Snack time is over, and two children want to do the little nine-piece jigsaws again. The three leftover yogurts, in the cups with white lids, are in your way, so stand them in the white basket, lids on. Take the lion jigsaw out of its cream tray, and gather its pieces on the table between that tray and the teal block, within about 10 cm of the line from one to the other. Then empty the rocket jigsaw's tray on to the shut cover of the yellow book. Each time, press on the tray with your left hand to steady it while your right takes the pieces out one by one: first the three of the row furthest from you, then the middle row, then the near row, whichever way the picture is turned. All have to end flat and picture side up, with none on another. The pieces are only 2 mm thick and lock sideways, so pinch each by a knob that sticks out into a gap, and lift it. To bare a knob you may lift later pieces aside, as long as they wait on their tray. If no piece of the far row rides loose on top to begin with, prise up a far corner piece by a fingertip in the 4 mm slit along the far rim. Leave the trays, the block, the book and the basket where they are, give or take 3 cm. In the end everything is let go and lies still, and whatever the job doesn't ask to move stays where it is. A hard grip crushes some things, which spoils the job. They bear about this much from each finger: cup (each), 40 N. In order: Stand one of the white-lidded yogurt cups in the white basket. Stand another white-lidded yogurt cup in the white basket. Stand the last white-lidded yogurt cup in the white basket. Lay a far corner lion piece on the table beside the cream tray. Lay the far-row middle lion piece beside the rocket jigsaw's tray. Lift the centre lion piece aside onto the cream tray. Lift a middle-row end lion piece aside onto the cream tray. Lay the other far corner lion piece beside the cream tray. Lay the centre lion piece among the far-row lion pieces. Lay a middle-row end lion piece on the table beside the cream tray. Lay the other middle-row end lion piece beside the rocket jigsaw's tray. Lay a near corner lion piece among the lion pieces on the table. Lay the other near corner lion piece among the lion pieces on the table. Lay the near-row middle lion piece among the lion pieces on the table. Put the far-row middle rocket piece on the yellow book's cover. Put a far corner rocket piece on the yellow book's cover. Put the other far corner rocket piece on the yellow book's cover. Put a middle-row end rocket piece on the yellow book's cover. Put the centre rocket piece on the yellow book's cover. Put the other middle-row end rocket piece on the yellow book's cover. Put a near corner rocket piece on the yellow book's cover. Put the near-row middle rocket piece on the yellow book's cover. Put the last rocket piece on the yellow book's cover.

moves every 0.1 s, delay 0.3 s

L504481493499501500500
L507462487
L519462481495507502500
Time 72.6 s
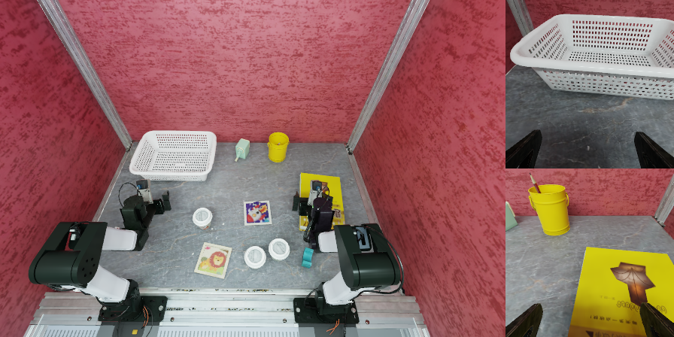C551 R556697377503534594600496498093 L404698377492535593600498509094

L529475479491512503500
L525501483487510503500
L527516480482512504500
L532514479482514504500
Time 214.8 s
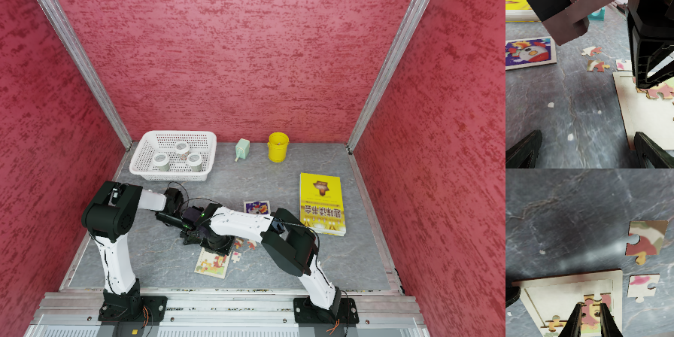C551 R472710323502600498596498471017 L460715342590539480479499402093

L496511500504501505500
R497501490500498501500 L496512500504501505500
R494501481 L496511500504501505500
R493501476501497502500 L496511500504501505500
R493502474501497502500 L496511500504501505500
R495503480 L496511500504501505500
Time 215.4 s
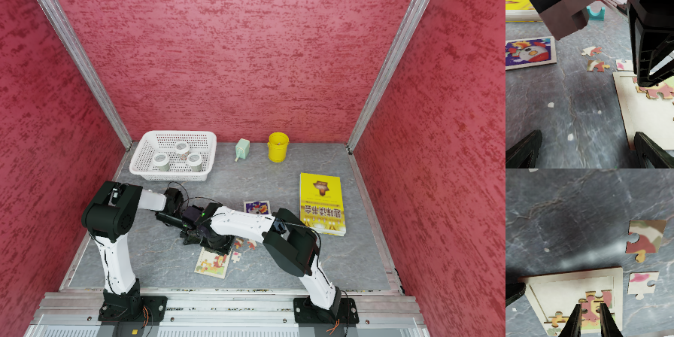C551 R471710322501600499596499471017 L460715342590539480479499402093

R496506486 L496511500504501505500
R497508489500500501500 L496511500504501505500
R498510489 L496511500504501505500
R498510489 L496511500504501505500
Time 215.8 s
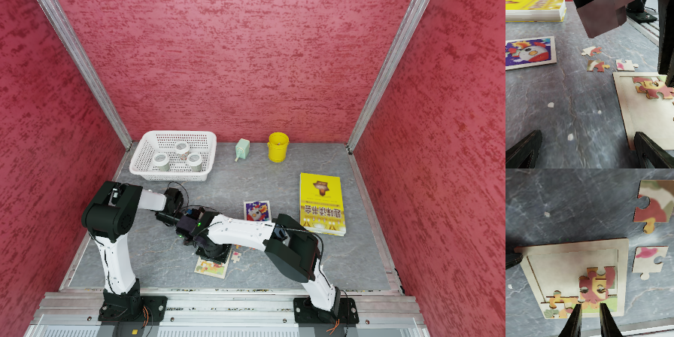C551 R469709316499600499597501474017 L460715342590539480479499402093

R498509489500499501500 L496511500504501505500
R498510489 L496511500504501505500
R499508491 L496511500504501505500
R499506494 L497512500504501505500
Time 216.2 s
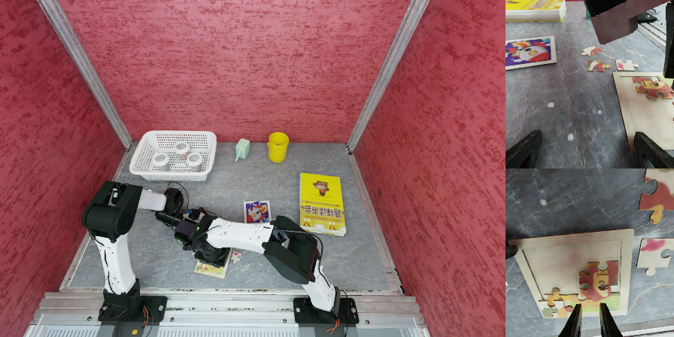C551 R468710313499600500596501474017 L460715342590539480479499402093

R499505495 L497511500504501505500
R500505496 L496511500504501505500
R501505496 L496511500504501505500
R501504496 L496511500504501505500
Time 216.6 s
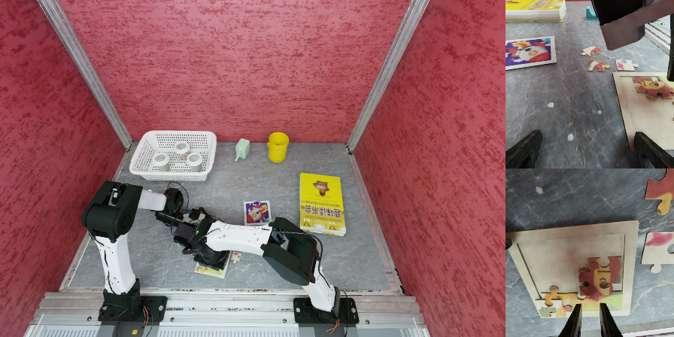C551 R467711312498600500596501474017 L460715342590539480479499402093

R500502497 L496511500504501505500
L496511500504501505500
L496512500504501505500
L496511500504501505500
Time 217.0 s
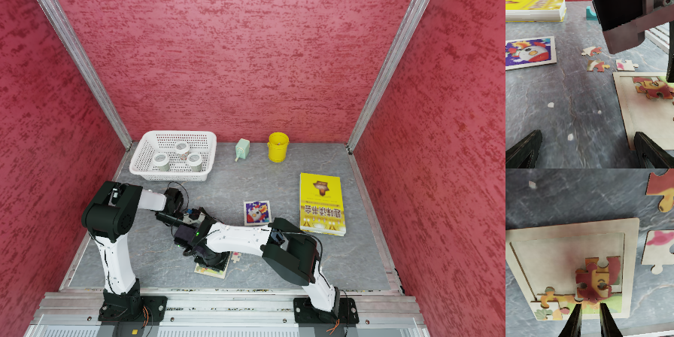C551 R468713311499600500597501474017 L460715342590539480479499402093

L496511500504501505500
L496511500504501505500
L496512500504501505500
L496511500504501505500
R501504498 L496511500504501505500
R501508496499500498500 L496511500504501505500
R502510496 L496511500504501505500
R501511497499500497500 L496511500504501505500
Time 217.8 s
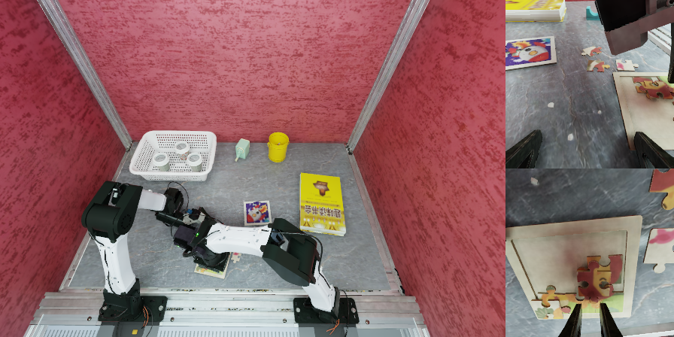C551 R468713311498600500597502474017 L460715342590539480479499402093

R502511498499500497500 L496511500504501505500
R501510499499500497500 L496511500504501505500
R501510499499500497500 L497511500504501505500
R501510498499500497500 L496511500504501505500
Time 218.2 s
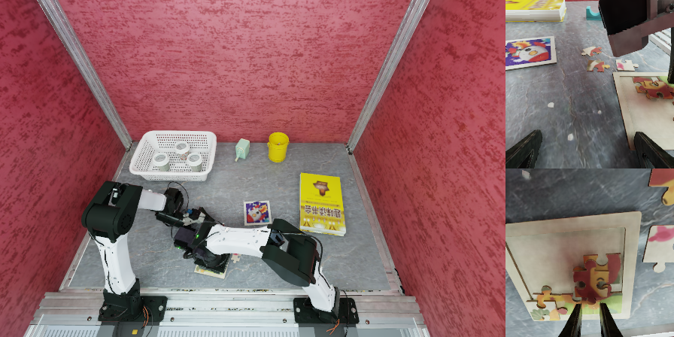C551 R468713310499600500597501474017 L460715342590539480479499402093

R501510499499500497500 L496512500504501505500
R501510499499500497500 L496511500504501505500
R501510499499500497495 L496511500504501505500
R501507499499500498495 L496512500504501505500
R500504500499500499493 L496511500504501505500
R502504499499500499494 L496511500504501505500
R503503499499500498495 L496511500504501505500
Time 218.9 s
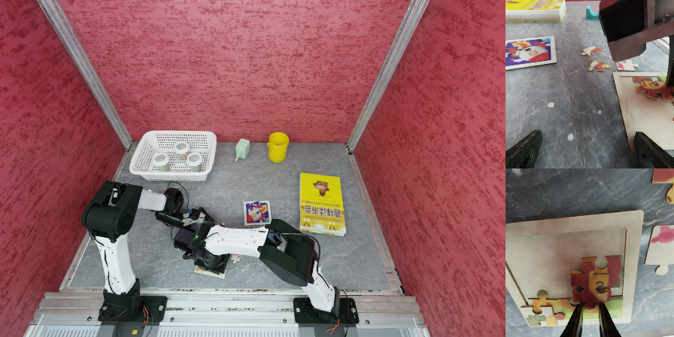C551 R468715310500600499597500474012 L460715342590539480479499402093

R503503499499500498495 L496511500504501505500
R503503499499500498495 L497511500504501505500
R503502499499500499495 L496511500504501505500
R503499499499500499505 L496512500504501505500
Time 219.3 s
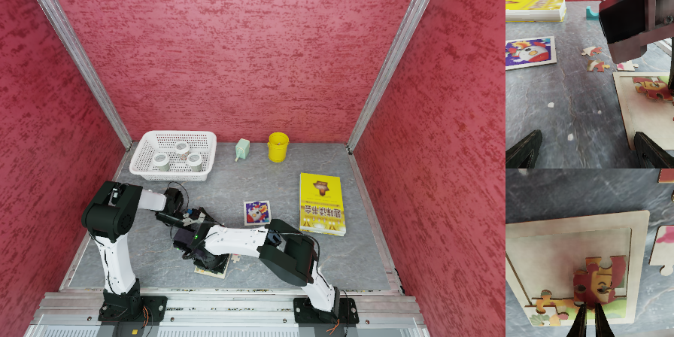C551 R467715310499600499597500474007 L460715342590539480479499402093

R502496499 L496512500504501505500
R502489499 L496511500504501505500
R502483499 L496511500504501505500
R502484499 L496511500504501505500
R499485500 L496511500504501505500
